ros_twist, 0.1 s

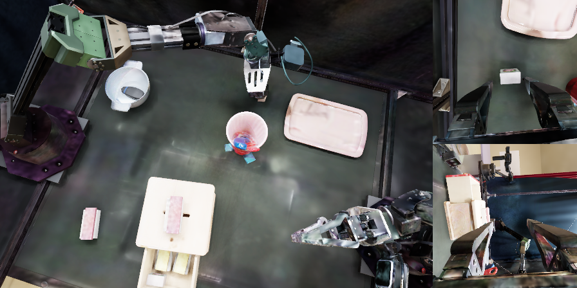R -73 -185 225, -50 87 -1, 0 1 100, 58. L 309 -54 45, 7 -32 -95, -98 -19 -1, 52. Camera -116 -45 723, 32 9 -94, 27 -96 0

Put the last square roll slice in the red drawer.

right_twist: {linear: {x: 0.000, y: 0.000, z: 0.000}, angular: {x: 0.00, y: 0.00, z: 0.00}}
right_gripper: {position: 0.058}
left_twist: {linear: {x: 0.000, y: 0.000, z: 0.000}, angular: {x: 0.00, y: 0.00, z: 0.00}}
left_gripper: {position: 0.053}
